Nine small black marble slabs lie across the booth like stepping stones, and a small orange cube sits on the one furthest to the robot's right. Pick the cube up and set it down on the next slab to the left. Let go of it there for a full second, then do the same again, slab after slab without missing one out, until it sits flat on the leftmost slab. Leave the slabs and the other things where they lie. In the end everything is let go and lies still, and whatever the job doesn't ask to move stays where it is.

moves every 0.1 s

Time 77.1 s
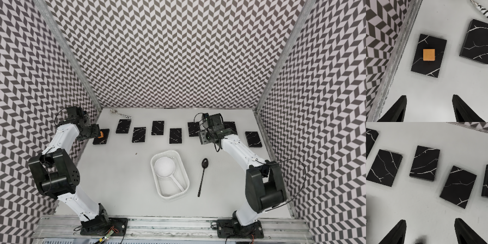C551 R528688382480580557595501532063 L371691387482588544594503533064

hold
hold
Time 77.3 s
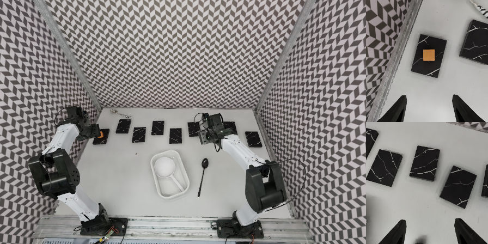C551 R528688382480580557595501532063 L371691387482588544594503533064

done
